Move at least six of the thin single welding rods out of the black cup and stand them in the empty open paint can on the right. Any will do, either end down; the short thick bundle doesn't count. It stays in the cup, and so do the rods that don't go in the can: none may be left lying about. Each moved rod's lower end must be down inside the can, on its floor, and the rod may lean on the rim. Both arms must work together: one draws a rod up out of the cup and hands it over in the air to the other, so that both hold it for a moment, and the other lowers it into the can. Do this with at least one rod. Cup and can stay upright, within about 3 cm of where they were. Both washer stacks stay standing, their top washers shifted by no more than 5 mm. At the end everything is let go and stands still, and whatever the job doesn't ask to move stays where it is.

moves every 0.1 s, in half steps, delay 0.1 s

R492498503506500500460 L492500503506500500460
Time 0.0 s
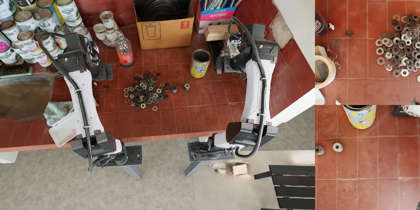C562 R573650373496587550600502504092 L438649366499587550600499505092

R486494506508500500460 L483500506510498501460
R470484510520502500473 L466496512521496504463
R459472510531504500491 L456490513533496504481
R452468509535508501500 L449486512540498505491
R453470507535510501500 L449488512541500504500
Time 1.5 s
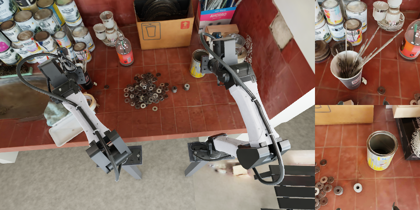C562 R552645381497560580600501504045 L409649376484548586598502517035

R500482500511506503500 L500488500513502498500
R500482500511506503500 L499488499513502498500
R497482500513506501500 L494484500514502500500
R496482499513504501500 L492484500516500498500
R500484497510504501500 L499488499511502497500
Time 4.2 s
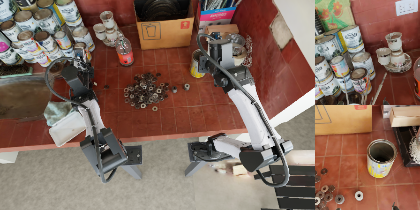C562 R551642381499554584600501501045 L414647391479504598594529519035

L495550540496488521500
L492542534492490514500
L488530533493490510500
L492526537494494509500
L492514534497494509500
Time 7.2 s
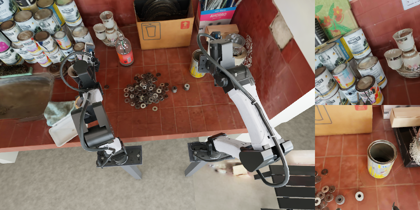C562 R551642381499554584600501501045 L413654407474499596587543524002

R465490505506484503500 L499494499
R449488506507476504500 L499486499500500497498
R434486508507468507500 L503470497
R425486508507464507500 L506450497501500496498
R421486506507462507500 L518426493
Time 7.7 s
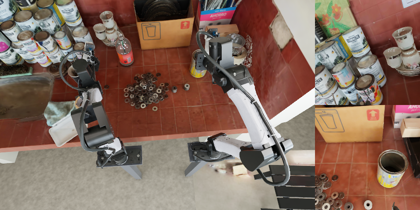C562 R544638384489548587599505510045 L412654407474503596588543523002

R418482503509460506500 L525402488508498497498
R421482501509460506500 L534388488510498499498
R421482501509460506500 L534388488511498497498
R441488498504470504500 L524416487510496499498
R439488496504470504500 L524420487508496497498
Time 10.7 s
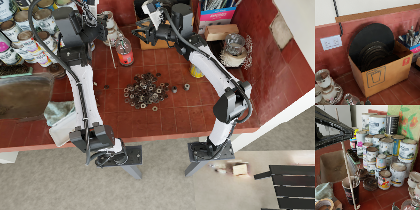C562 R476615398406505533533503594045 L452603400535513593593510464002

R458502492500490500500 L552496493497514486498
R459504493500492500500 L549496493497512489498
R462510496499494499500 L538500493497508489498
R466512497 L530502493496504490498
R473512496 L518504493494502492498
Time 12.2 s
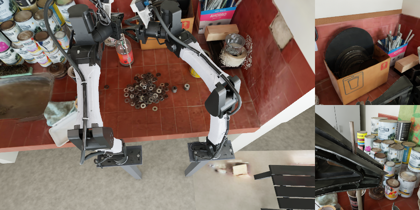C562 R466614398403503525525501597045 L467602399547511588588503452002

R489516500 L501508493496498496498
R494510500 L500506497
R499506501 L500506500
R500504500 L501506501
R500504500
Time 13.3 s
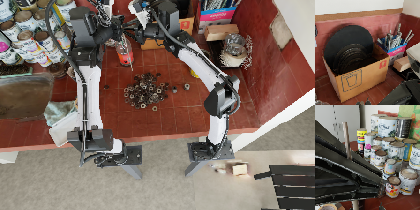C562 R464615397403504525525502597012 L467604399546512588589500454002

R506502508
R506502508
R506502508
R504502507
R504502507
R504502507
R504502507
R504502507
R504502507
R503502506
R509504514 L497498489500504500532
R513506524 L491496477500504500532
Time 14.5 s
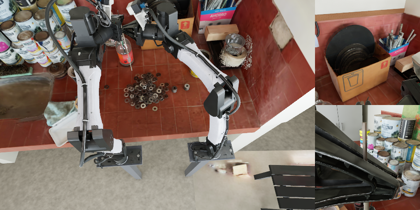C562 R463615396403504523523501597003 L467604399545512588589500455002

R531508537499508499498 L476498462500500500520
R540502531503506500498 L453500454501492501500
R555492521506510500498 L443516464497486503500
R565494514506512500498 L440528478496484504500
R566486501507512499498 L439538491493482504500
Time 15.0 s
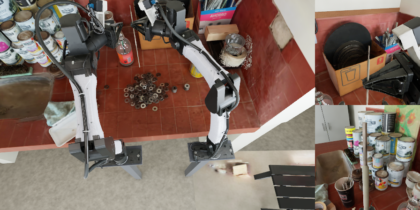C562 R474621409406507535535506593003 L463604390547513587588498453033

R571462491511514500498 L435548500492478506500
R575448487516516501498 L434550502492478506500
R578452487516518501498 L431550502492476506500
R549460481514510500498 L448534505494480506500
R547468487511510500498 L448534502494480506500
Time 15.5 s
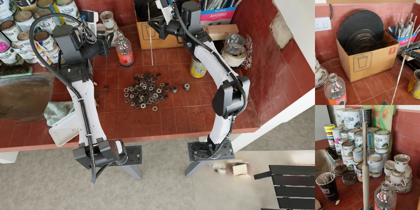C562 R491622416413508549549507587003 L453613388538519590592496462033

R552472490510512499498 L439540502493478507500
R569472495510516499498 L426550501490474507500
R548464485513510498498 L443538503493480507500
R545462486513510498498 L443538503493480507500
R549466487511512497498 L436542502493476507500
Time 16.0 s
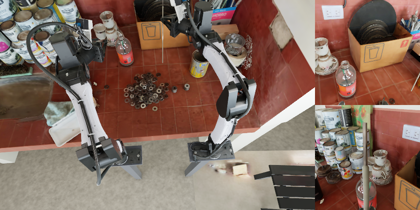C562 R504623421420509560560507579003 L445621387531524592595495469033

R566468495511516497498 L426550501490474507500
R545468488511510497498 L441536503493478507500
R542468486510510496498 L439534502493476510500
R547472487510512496498 L432542501492474509500
R565472494510516496498 L421552501490472510500
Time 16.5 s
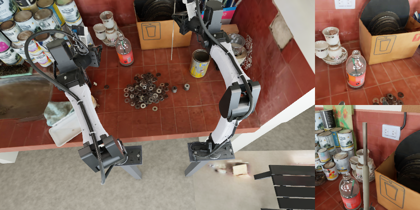C562 R517622426429509570570507571003 L437628386523529593597494477033

R542472488510510496498 L435538500493476510500
R540472488510510496498 L434536502493476510500
R545472491508512494498 L428540502492474511500
R561472498507518496498 L418550501490472510500
R541470490508512494498 L432540503492476509500
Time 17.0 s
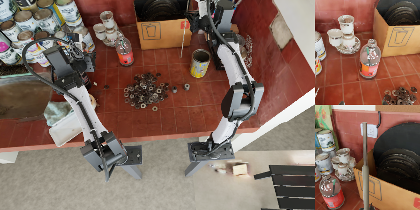C562 R532623430440510579580507560003 L428636385514534593599495487033

R537470491508510494498 L432544503490476510500
R544470495508512494498 L426550503489474509500
R559470502508516494498 L414560502486472509500
R537468497508510494498 L428550502487476507500
R530468498508508494498 L434544502489478509500
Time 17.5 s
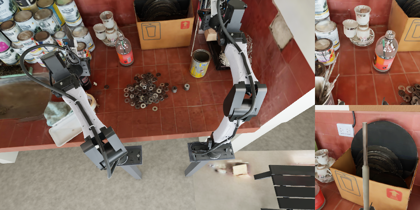C562 R547623434452511587588507548003 L419644384504539592600496497033

R523468500508506494498 L438540500490478510500
R528468503508508494498 L435542500489478509500
R523472505506506494498 L438542500490480507500
R513476504506504494498 L443536500490480507500
R503474500507500493498 L452530500492482506500
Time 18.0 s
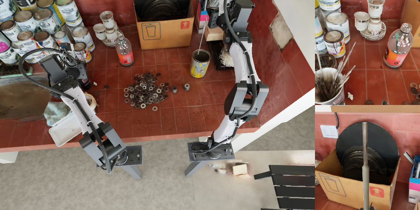C562 R556623437460511591592506539003 L413649384498542591600497504033

R497474497507500493498 L455526500493484507500
R497470497508500494498 L453526499493484507500
R497472497507498493498 L455528498492484506500
R497472497507498493498 L456528499492484506500
R497472497507498493498 L456528499492484506500
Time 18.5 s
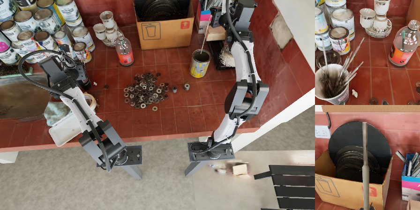C562 R560623438464512593593506535003 L410651384495544590600497507033

R493472496507498493498 L456526499493486507500
R489474494507496493498 L459522499493486507500
R484474493507496493498 L463520500494488506500
R482474493507494493498 L466518500494488506500
R480474492507494493498 L469518500494488506500
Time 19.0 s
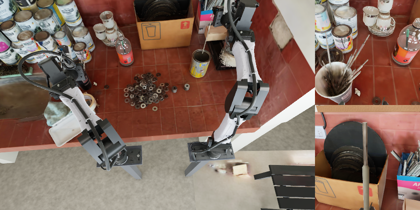C562 R563623439467512593594506533003 L409652384493545589600498508033

R479474493507492493498 L469516500494488506500
R479474493507492493498 L469516500494488506500
R479476493506494494498 L473514499496490504500
R483486494504494496498 L482510499497494503500
R489492494503496497498 L490504499
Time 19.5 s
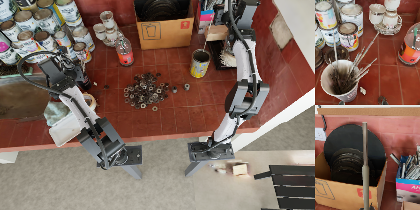C562 R563620439467511594594504533003 L405654384489546588599500512033

R490496496
R490496496
R490496496
R491496497
R494496497
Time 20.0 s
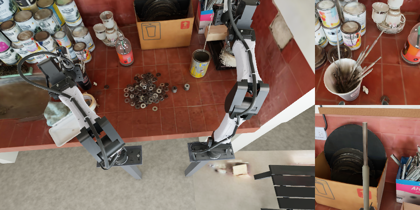C562 R562620438466511593594503534003 L404655384488547588599501513033

R497496497
R499496496
R500496497
R500496497
R500496497
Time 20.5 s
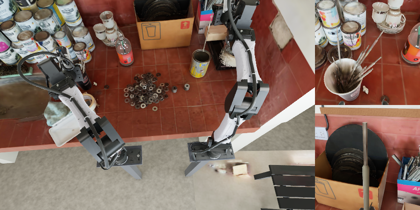C562 R561620438465511593594503535003 L404655384488547588599501513033

R500496497
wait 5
R503512503499500499498 L503502508500498506500
R504526507496500499498 L506506514500496511500
R506554517489500497498 L509518525499492521500
R509582525483500497498 L513532532497488528500
R509588528482500496498 L509528523496486524500
R509614534476500496498 L503530520496482527500
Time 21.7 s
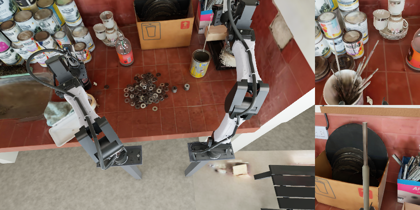C562 R561621439465511593594503535003 L407656390483542589598511514033

R510630538473500496498 L500526525499482533500
R509632537472500497498 L503530523497482531500
R509636537472500497498 L497536525493480530500
R507636532472500497498 L493540530493480530500
R506630528473500496498 L492538528493482527500
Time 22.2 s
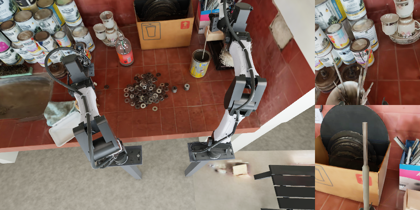C562 R562636443465521591594505535003 L409658397470533589593530520033

R504624527475500495498 L487538524492484520500
R504612524476500496498 L486532523492486514500
R503604520479500496498 L487526521494488511500
R503598517480502497498 L489518520496492510500
R503592514480502497498 L492510517499494507500
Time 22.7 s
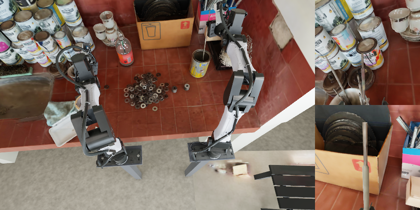C562 R562648446464529589593506535003 L407664403461531587588540525033

R503582514483502497498 L496504513497494506500
R504578513483502497498 L497498511499496504500
R504578513483502497498 L497494514
R504580513483502497498 L494490517
R504580513483502497498 L492486520503496503500
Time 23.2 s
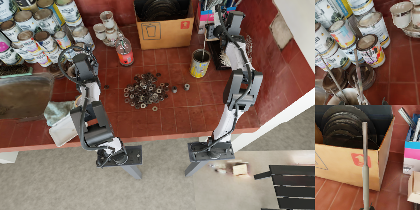C562 R562652447464532588593507536003 L406668405460533585587542524033

R504580513483502497498 L493480521504496504500
R504574510483502497498 L494476517507496504500
R503568508486502497498 L496476510504496504500
R504562507486502497498 L499476507504496504500
R504560507487504499498 L499476507504496504500
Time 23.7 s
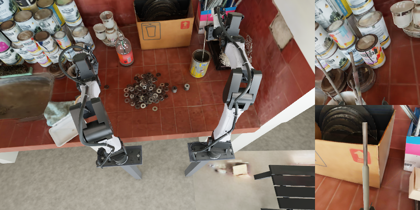C562 R562655448464534587593507536003 L405669407460533585587542525033

R504560507487504499498 L499476507
R504560507487504499498 L499476507
R504552507489502497498 L500480506
R504534504493502499498 L500490503
R503514500
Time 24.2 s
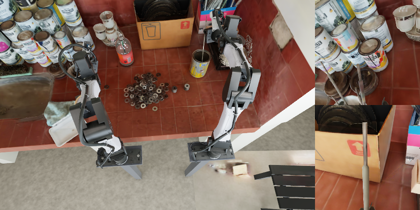C562 R562661448465538585593509535003 L405666408458531585586543527033

hold
hold
hold
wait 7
R500496500500500500540 L500500500499502499467
R500496500500500500540 L500500500499502499467
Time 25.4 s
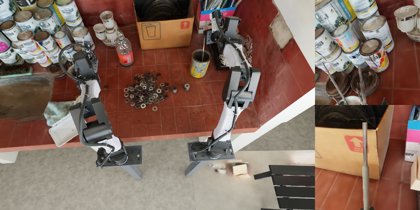C562 R562663448465540585594509534003 L405666408458531585586543527033

R500496500500500500525 L500500500500500500488
hold
hold
R500496500
R501494501
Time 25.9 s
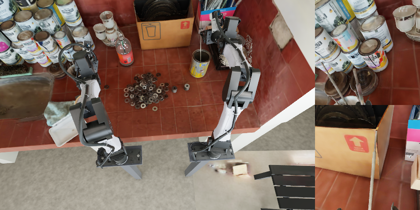C562 R562663448465540585594509534043 L405666408458531585586543526003

R500494500
R503488494
R506484489
R513470473 L500494500
R515458459 L500488500500500497498
R502444446508494500500 L504468499
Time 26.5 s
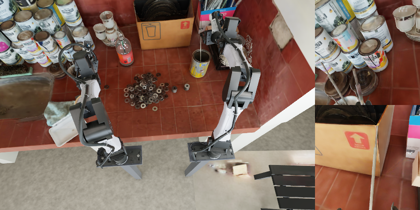C562 R562664447465542584594510534043 L405666408458531585586543526003

R495440442511492500500 L508450500501500496498
R468450444511484503500 L520426500504500496498
R446460447511478503500 L530406498507500496498
R454474464509480503500 L524418496511498497498
R445472465510478504500 L525410494513498498498
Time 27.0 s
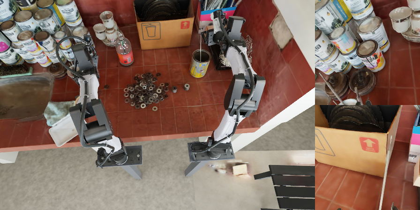C562 R559655438461537584592507539043 L408658410460535585587543524003

R433470462513476504500 L528412491507496496498
R437470464511478503500 L527420493507498496498
R433464459513476504500 L528408494511496497498
R432464458513474504500 L530408490508496497498
R442470462511478503500 L528420491508496497498
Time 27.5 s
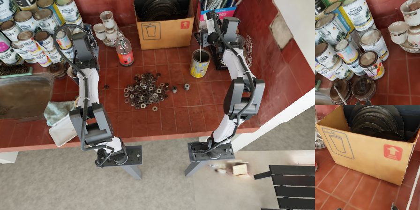C562 R548651433451533581586506550043 L413646410460535585587542524003

R435468461513476504500 L527414493510496499498
R430466457513474504500 L530418490506496497498
R440472461510478504500 L524432493506496497498
R437468458511476503500 L521434496507496496498
R432468455514474503500 L523446497500498494498
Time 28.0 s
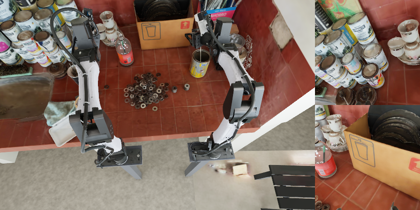C562 R536647427440527575579504561043 L419629410460531586587543525003

R442472462511478503500 L518458501500498494498
R439472459511478503500 L518448498504500493498
R436468457513476504500 L517446494503502491498
R446472461511478503500 L513456496503502491498
R442472457511476503500 L510452493504508490498
